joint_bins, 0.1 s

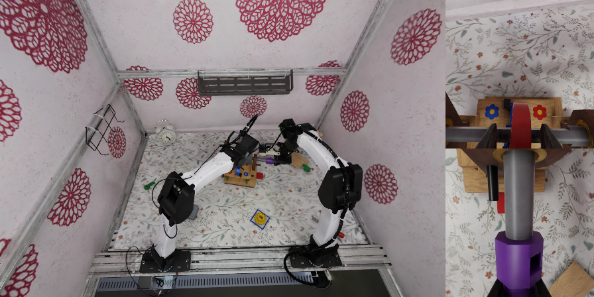R joints 11 110 101 -72 -10 -67, 385 -199 161, 13 20 -97, 97 -21 8, 22. L joints -46 117 102 -37 -23 -26, 419 -30 187, 69 -14 -71, -20 -98 0, 38. Camera -133 65 891, 64 -1 -77, -3 -100 -1

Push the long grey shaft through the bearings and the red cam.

128 128 127 130 126 127 0 126 123 127 122 127 126 100
